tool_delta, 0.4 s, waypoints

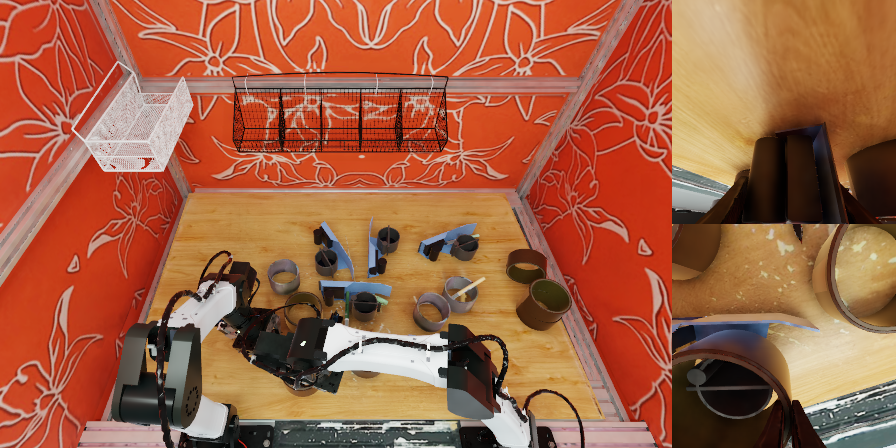R -31 811 247, 6 98 16, 94 0 -35, 7. L -153 853 326, 38 91 -13, 31 0 95, 53. Camera 894, 0 77 64, 100 0 0

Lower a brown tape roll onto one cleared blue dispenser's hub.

R497501517502499499493 L500500500500500500460
